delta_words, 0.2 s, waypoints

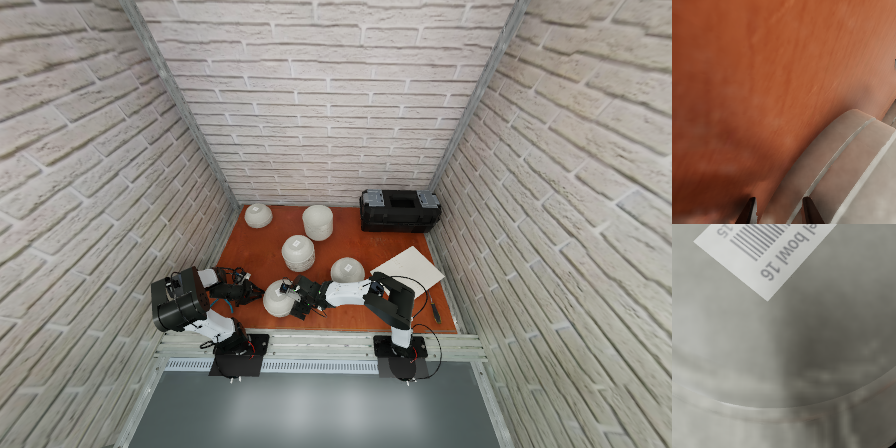R -158 848 270, -56 81 14, 25 1 97, 93. L -326 856 303, 71 68 17, 56 -69 46, 23. Camera 877, 1 77 64, 100 -1 0

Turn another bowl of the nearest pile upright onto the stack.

R near 1 tipaway 0 L right 1 up 3 away 1 tipaway 0 open 1
